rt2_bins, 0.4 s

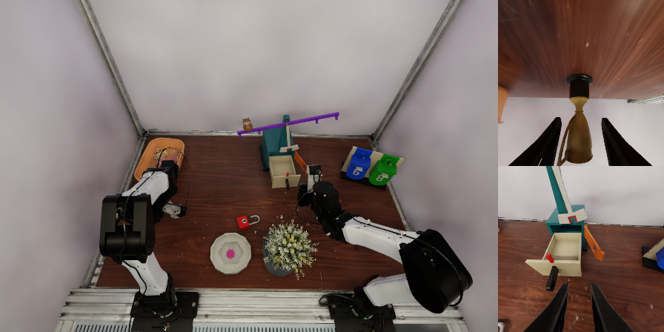R 372 -153 133, 89 13 -43, 14 -99 -2, 29. L 277 416 72, -7 60 -79, -100 -9 2, 56. Camera -147 63 894, 62 -1 -79, 0 -100 2

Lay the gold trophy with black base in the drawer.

0 128 128 128 128 128 128 173 128 128 128 128 129 128 143
